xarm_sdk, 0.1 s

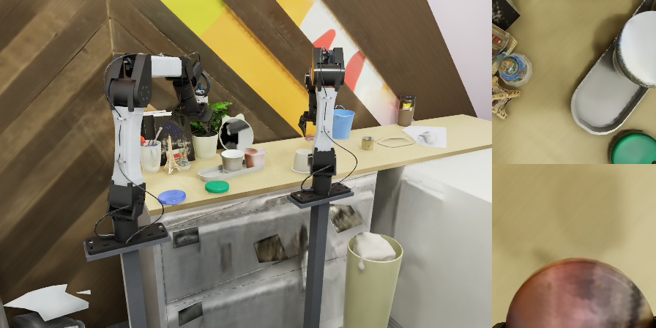R 292 -493 101, 17 -17 -97, -70 -72 0, 81. L 303 3 189, 32 -32 -89, -71 -70 0, 91. Camera -939 439 555, 83 -42 -36, -45 -89 0
right.set_servo_cartesian([291.7, -493.5, 100.5, 179.8, -14.1, -44.1])
right.set_gripper_position(745)
left.set_servo_cartesian([302.6, 2.7, 188.7, -179.7, -26.8, -45.7])
left.set_gripper_position(839)

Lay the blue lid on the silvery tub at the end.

right.set_servo_cartesian([291.4, -431.3, 145.6, 179.9, -16.2, -47.6])
right.set_gripper_position(557)
left.set_servo_cartesian([302.4, 2.4, 188.6, -179.6, -26.6, -45.7])
left.set_gripper_position(850)
